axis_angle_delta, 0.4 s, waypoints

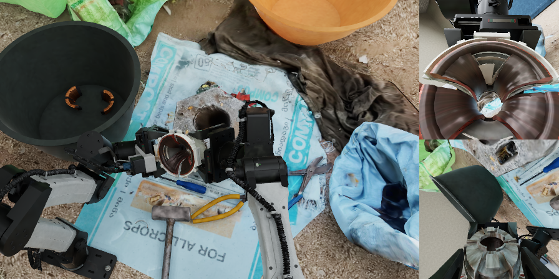R 259 -1 246, 21 80 -57, -65 -32 -69, 65. L 259 35 227, 35 -93 13, -66 -35 -67, 60. Camera -134 -162 1051, 46 15 -87, 32 -95 0

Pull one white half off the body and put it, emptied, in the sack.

right position: -0.5 -2.8 2.1; rotation: 0.34 -0.79 -0.51 0.7; gripper: 2.4
left position: 0.0 0.0 0.0; gripper: 1.9
